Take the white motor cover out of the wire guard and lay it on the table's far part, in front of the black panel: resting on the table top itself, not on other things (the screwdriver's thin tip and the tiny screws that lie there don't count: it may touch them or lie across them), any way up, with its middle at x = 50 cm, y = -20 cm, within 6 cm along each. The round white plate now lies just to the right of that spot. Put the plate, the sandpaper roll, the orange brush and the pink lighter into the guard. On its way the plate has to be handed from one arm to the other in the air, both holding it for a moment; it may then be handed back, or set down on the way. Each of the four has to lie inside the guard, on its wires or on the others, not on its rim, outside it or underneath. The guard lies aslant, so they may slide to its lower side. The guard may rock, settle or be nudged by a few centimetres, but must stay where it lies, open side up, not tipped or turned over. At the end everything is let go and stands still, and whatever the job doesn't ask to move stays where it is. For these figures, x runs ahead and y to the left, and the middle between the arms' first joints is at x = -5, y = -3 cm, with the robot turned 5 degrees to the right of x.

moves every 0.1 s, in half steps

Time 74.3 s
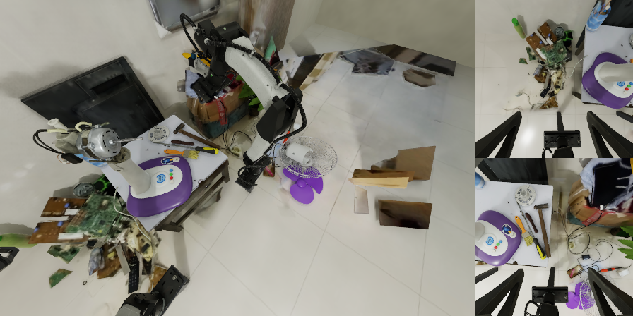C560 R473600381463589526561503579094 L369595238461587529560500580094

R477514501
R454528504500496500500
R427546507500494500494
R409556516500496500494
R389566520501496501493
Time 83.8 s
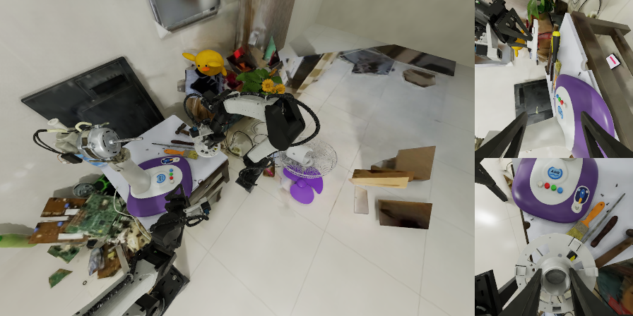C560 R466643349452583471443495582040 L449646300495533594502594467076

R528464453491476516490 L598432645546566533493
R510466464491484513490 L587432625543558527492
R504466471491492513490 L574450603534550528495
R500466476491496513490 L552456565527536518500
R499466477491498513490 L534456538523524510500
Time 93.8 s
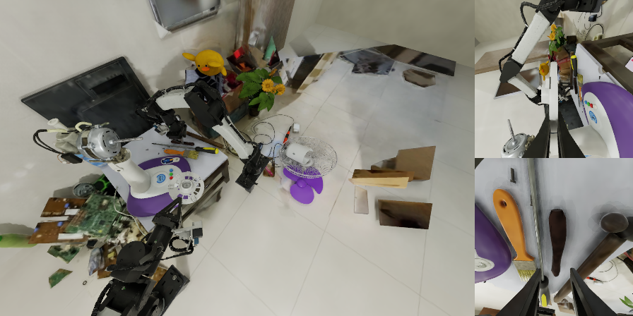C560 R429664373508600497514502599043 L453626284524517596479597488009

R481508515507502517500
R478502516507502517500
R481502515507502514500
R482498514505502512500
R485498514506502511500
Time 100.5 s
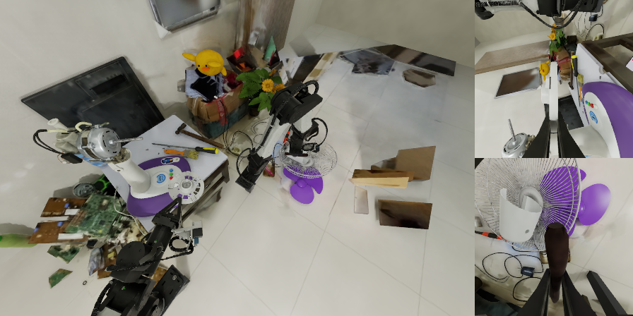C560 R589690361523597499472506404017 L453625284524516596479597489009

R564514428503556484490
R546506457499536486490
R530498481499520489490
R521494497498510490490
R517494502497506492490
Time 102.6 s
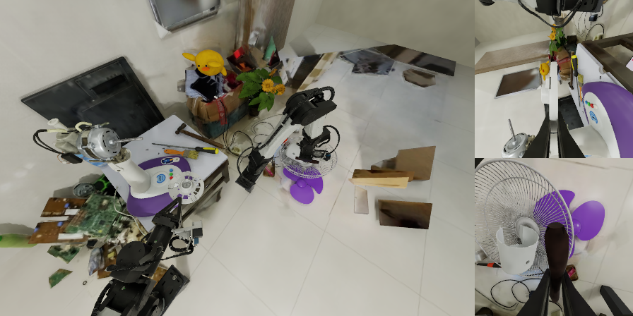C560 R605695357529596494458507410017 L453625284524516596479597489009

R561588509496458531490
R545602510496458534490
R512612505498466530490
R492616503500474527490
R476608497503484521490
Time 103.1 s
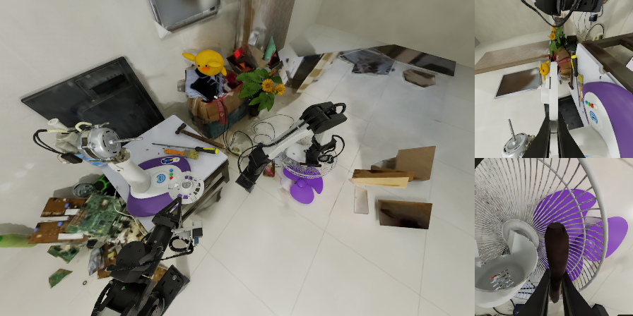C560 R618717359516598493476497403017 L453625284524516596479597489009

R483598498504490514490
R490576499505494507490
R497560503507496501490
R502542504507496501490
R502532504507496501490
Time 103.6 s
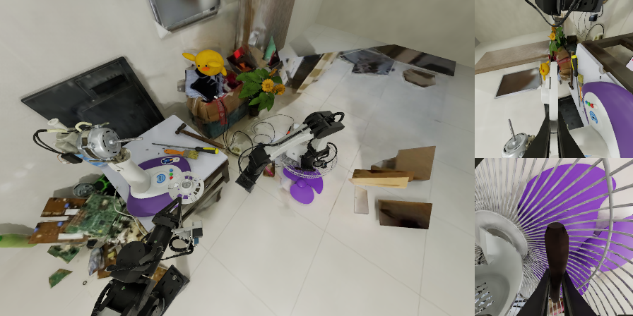C560 R617731358513599493478496402017 L453625284524516596479597489009

R499520504507496504490
R493512502507496504490
R490510499506498505490
R487510499506498505490
R486510498506498505490
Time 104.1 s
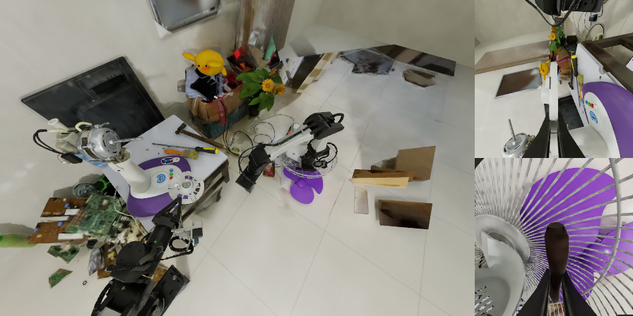C560 R618732359515599493479497402017 L453625284524516596479597489009

R486510498505498507490
R484510497505498507490
R484508497503498505490
R489504498
R490502499
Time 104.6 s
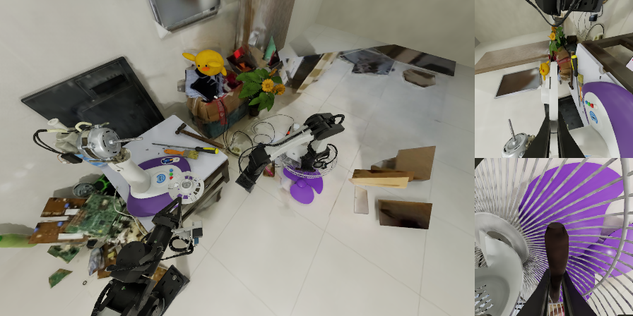C560 R618733359513599496480499402017 L453625284524516596479597489009

R490502499
R491502498
R496500499
hold
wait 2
R500498500500500500517
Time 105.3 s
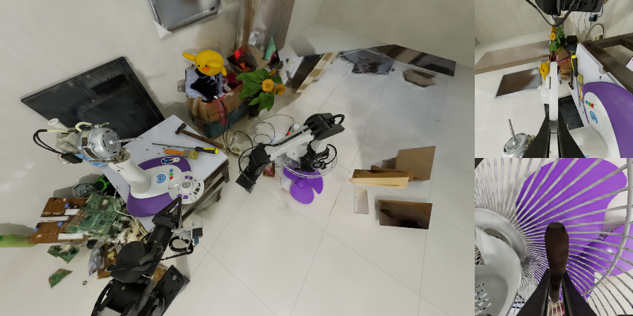C560 R616733358512599496480498402018 L453625284524516596479597489009

R500498500500500500517
R500498500500500500515
hold
hold
hold
R501486501
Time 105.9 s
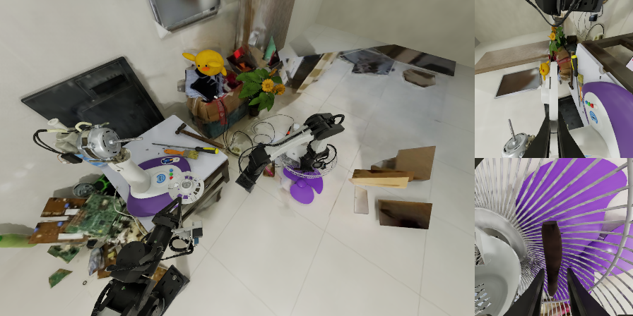C560 R616733358512599496480498402033 L453625284524516596479597489009

R501472501
R506454505504502501500
R515432510508502499500
R530410521515504498500
R539398529521506497500
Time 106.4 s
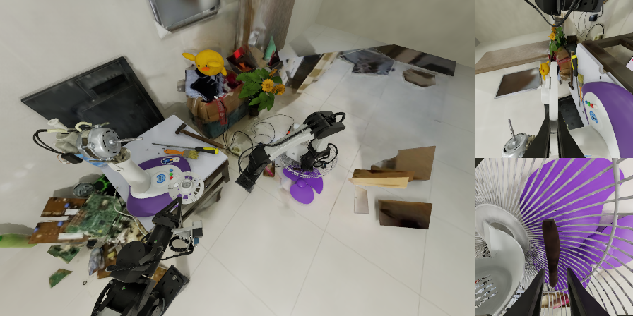C560 R616728359511599499479501402033 L453625284524516596479597489009

R545400540530508502500
R544408547537510506500
R555414562546514508500
R564412573552516508500
R565416587559518509500
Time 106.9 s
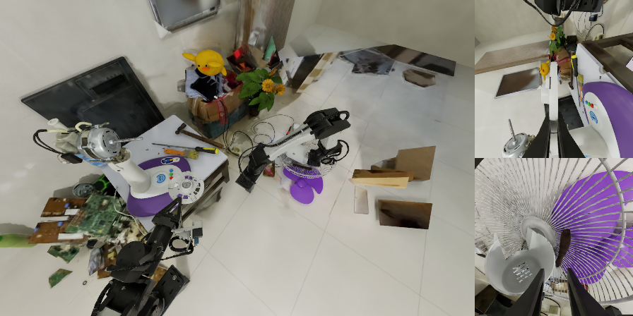C560 R624717368508597521474522406033 L453625284524516596479597489009

R560426593562518512500
R541448592562516515505
R528472589559516518505
R509500575552514519500
R504512565545512518500
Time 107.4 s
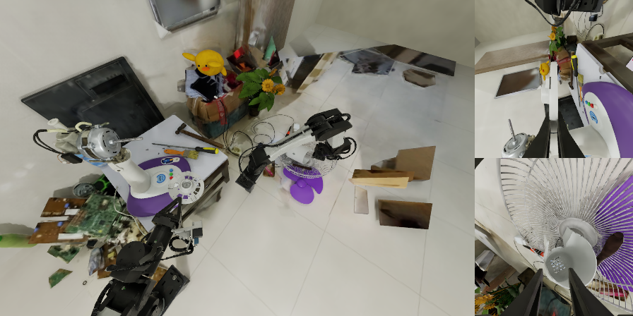C560 R631712382505587550463548420038 L453625284524516596479597489009

R509502548533510511500
R522486535524506503500
R527478527517504496500
R527480521512502495500
R522484517510502495500
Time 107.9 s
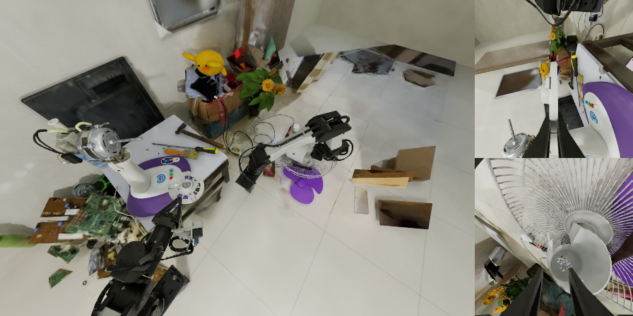C560 R631713385503582557459553426038 L453625284524516596479597489009

R521486516508502497500
R518488513508502497500
R509496508
hold
R497504500
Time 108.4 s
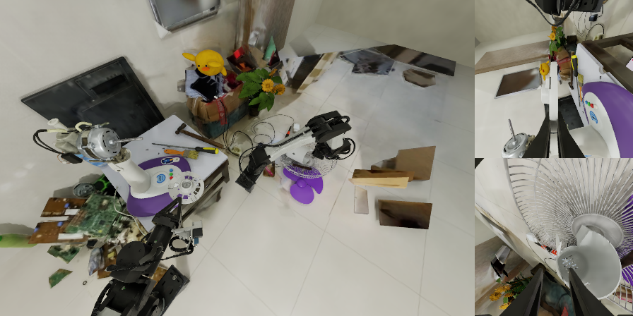C560 R633711387506580560459557428038 L453625284524516596479597489009

R497504497
hold
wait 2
R498512506497500497500
R497522516497500495500
R494534524498502493500
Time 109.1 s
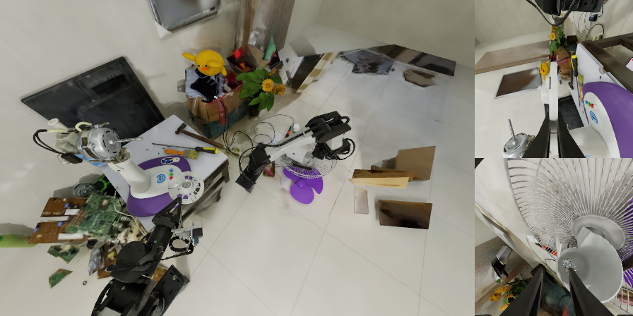C560 R634712388507579561460558429038 L453625284524516596479597489009

R492544527495502493500
R489536522494502495500
R490536518493502496500
R497532513493502496500
R498532509494504498500
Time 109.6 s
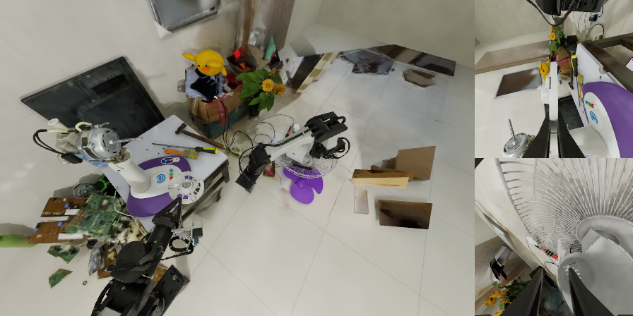C560 R633717393508578562461559430038 L453625284524516596479597489009

R499530510493502499500
R505522512493502496500
R512516513494502495500
R512512511494502495500
R511514512494502495500
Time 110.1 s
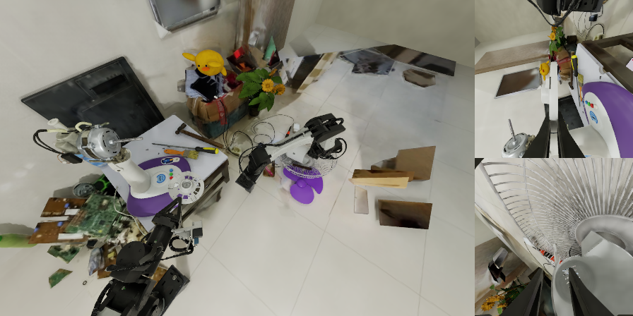C560 R632721394508579561460559430038 L453625284524516596479597489009

R509516511494502495500
R508514509494502495500
R506510508494500495500
R506506505493500496500
R507504504493500496500
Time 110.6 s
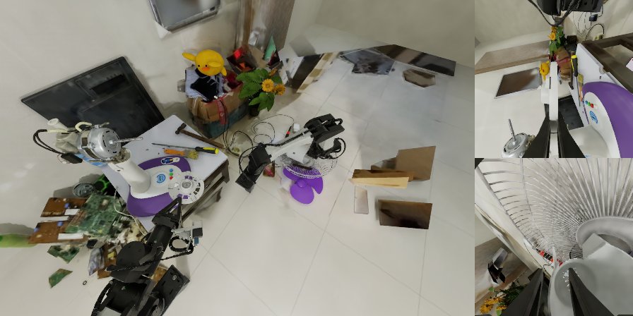C560 R633722396509578562460559430038 L453625284524516596479597489009

R506504502493500496500
R503506500493502496500
R500506500494500498500
R500504500
hold
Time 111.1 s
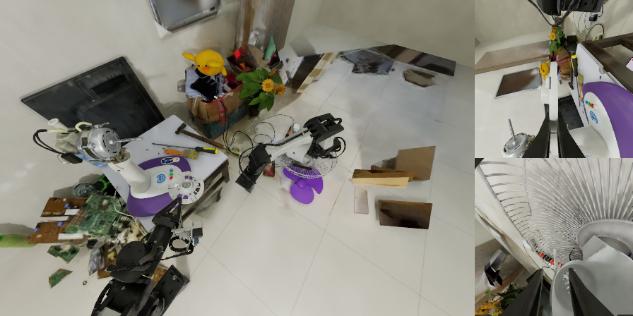C560 R633723396510580559461558428038 L453625284524516596479597489009

hold
R500502500500500500462
R500500500500500500462
R500500500500500500484
R498504496497500500488
